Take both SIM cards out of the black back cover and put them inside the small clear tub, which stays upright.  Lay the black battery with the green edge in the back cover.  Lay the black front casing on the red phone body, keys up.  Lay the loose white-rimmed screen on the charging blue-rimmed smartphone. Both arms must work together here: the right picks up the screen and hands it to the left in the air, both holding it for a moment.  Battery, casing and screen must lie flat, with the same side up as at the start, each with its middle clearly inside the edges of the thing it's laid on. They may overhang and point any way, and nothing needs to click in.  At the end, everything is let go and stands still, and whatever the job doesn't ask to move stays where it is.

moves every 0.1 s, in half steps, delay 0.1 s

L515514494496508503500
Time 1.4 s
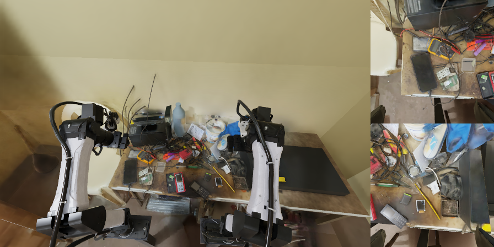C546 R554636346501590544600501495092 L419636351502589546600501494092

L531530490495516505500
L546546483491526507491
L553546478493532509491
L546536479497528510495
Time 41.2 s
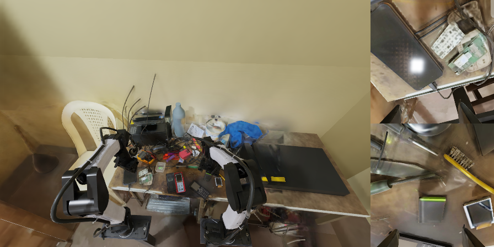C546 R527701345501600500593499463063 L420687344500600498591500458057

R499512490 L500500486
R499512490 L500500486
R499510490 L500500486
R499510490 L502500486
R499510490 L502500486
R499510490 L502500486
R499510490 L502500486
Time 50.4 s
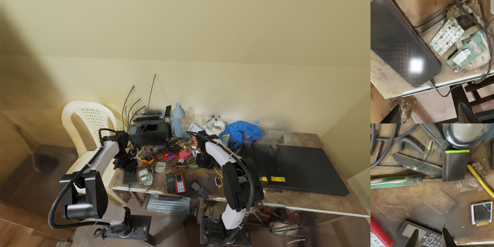C546 R522693350501600504598499480022 L420687342500600499591500459057

R546488570520496495515
R544488569518496496507
R538500553513496494506
R529510546512498496506
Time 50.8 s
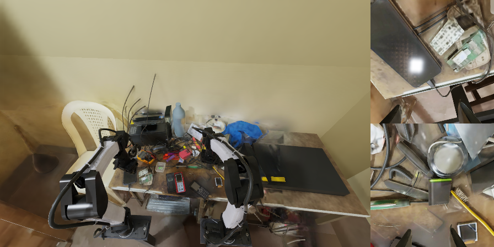C546 R528694357502600510598500481037 L420687342500600499591500459057

R526514541512498496500
R522514529508500497500
R518516516
R515522506
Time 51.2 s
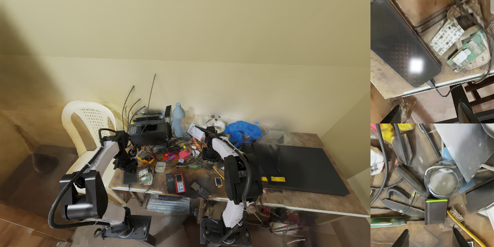C546 R530696364502599516598501483042 L420687342500600499591500459057

R514524502
R512524500
R512522502
R512522502
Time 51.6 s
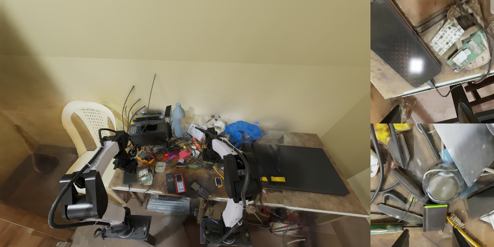C546 R531699364502599517599500483042 L420687342500600499591500459057

R512516500
R512512500
R512506502
R512506502
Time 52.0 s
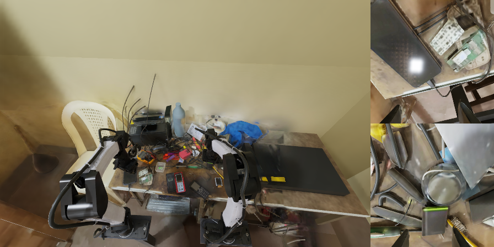C546 R531701364502599516599500483042 L420687342500600499591500459057

R512506502
R510506503
R510506503
R510504503
R510504503
R510504503
R510504503
R510504503
R510504503
R506502501
R504502501
hold
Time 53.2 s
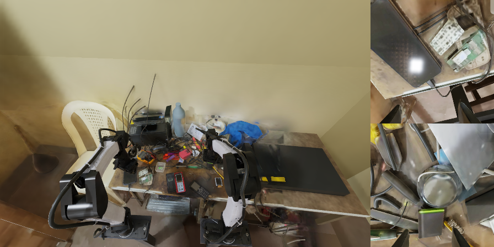C546 R532701364503599516598499482042 L420687342500600499591500459057

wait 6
R500508500502502512500
R502512500503502520500
R497514496502502526500
R489512495501500522500
